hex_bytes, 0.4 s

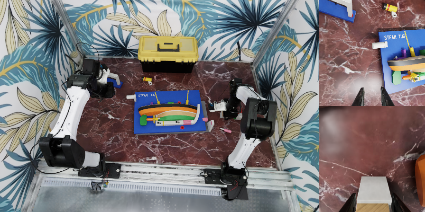R 381 959 494, 2 100 -1, 10 1 100, 46. L -222 756 503, 25 88 41, 97 -24 -8, 22. Camera 979, 1 87 50, 100 -1 0

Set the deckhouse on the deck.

8127FB802800800800815800800800800800800C43
